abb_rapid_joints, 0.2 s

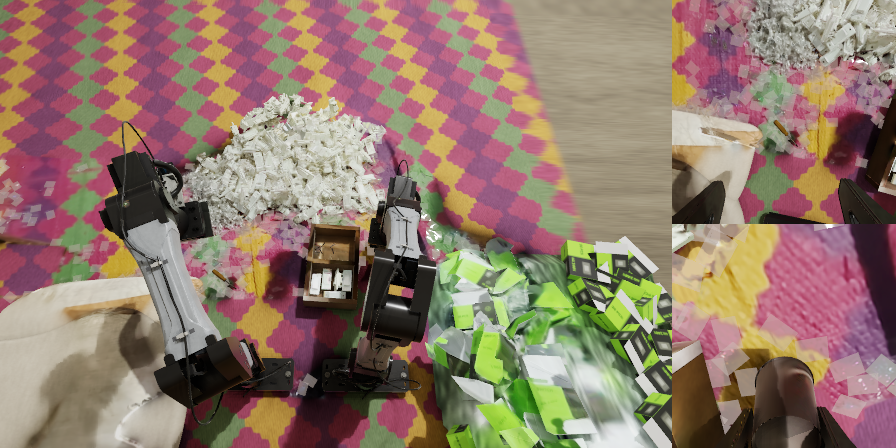R joints -11 96 61 -45 0 -2, 320 -192 57, 17 -3 -99, -15 -99 0, 42. L joints 27 78 90 -83 6 12, 247 243 270, 35 6 -93, 24 -97 2, 74. Camera -95 -44 969, 46 -2 -89, 1 -100 2
T_ROB_R: MoveAbsJ [-10.7,96.2,61.3,-45.1,-0.1,-1.7], vmax, fine, tool0;
T_ROB_R: g_MoveTo 41.6;
T_ROB_L: MoveAbsJ [27.3,77.5,90.3,-82.9,5.7,12.2], vmax, fine, tool0;
T_ROB_L: g_MoveTo 74.2;

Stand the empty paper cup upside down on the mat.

T_ROB_R: MoveAbsJ [-11.2,97.2,60.9,-44.8,-0.3,-1.4], vmax, fine, tool0;
T_ROB_R: g_MoveTo 39.8;
T_ROB_L: g_MoveTo 75.1;
